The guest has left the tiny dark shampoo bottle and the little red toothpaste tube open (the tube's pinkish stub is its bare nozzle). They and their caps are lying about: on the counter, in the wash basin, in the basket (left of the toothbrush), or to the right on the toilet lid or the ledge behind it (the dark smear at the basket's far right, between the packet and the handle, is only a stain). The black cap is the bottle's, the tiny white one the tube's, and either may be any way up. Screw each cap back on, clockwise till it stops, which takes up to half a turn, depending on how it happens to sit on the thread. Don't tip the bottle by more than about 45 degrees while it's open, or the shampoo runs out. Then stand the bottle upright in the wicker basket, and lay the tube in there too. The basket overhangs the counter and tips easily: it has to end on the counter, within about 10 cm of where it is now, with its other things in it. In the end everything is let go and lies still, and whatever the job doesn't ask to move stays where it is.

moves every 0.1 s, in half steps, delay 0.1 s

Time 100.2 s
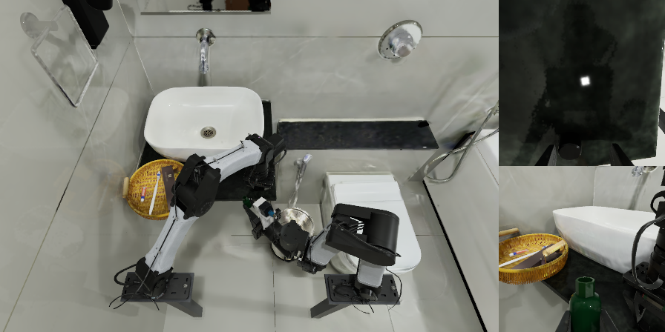C556 R496691344435502576576497565022 L506725375501600502598500481041

L488512495496498504486
L493506495496500502486
L496500496498500501486
L499496498500500500486
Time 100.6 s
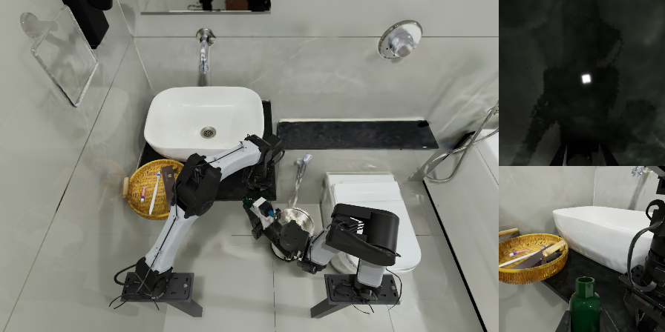C556 R496691344435502576576497565022 L505727375499600501598501482022

L500496500500500500487
L500496500500500500489
L500496500500500500490
L500496500500500500493
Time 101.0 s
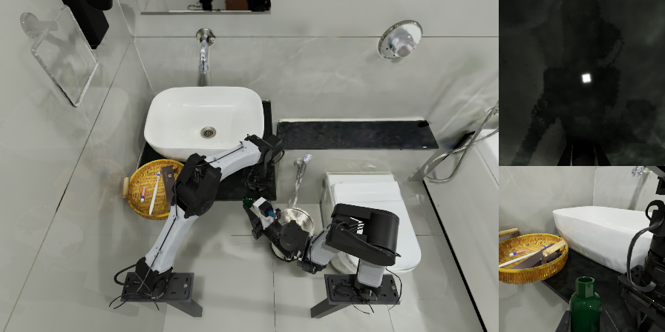C556 R496691344435502576576497565022 L505727375499600500598501482017

L501496502
L501496502
L502496504
L502496504
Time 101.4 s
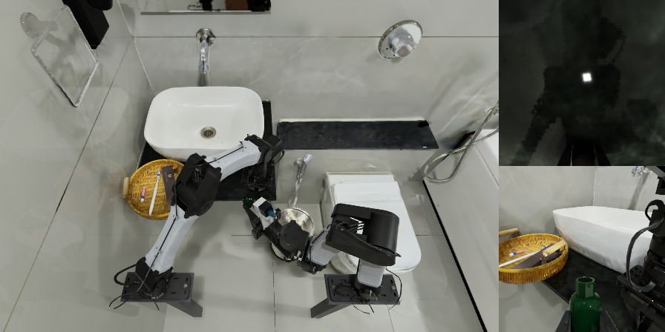C556 R496691344435502576576497565022 L505727375499600500598501482017

L504496503
L504496503
L504496503
L504496503
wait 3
R494494496 L501490497
R490486494 L500480496500498500490
R480468486 L504464480498490496490
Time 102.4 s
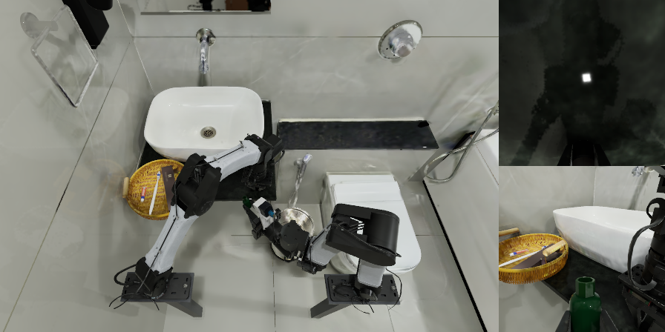C556 R496690343434503575575497566022 L505726375499600500599501483017

R469450482 L509452464497480495490
R458436478 L512448443494470492490
R455436477 L514446429495464489490
R468458485496506493490 L517456431495468489490
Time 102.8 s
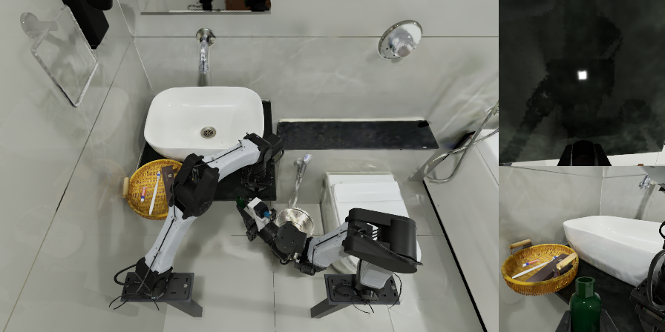C556 R490679339433498574574499567022 L505722370500600497600500496017

R471472492497508490490 L523462429494464487490
R471478496498510487490 L525466428493458486490
R471492510507514488490 L514460442491452487490
R477500520513516487490 L512448461492448484490
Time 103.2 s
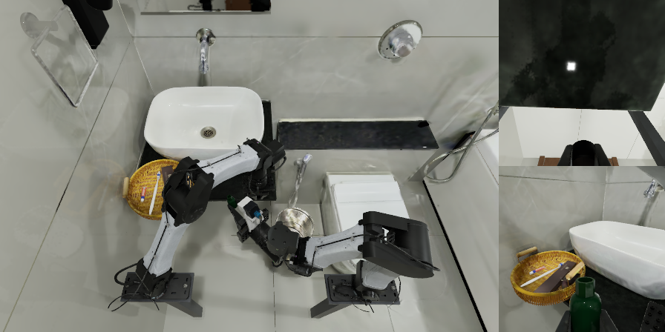C556 R485673336434500575575497566022 L506719359504600492599497514017

R489532541521522483490 L501436497494446483490
R496554555525524483490 L488434517492446484490
R496554564529524486490 L477432534488446486490
R498538572532524493490 L470426544488446486490
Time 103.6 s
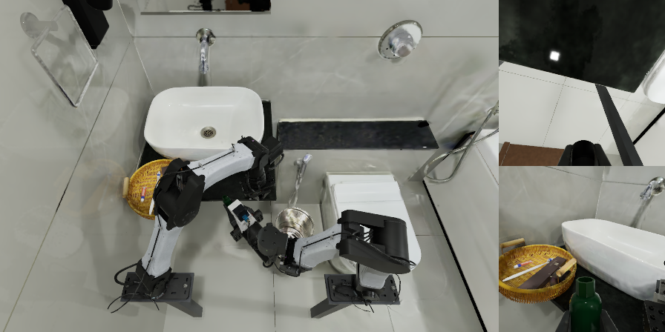C556 R483684342440501580579481559022 L506712361513599491591492540017

R485512579533522499490 L473422545488448486490
R475498581532520502490 L473424536488450486490
R467490583528516502490 L475426530487452487490
R465492582522512500490 L475432526488454488490
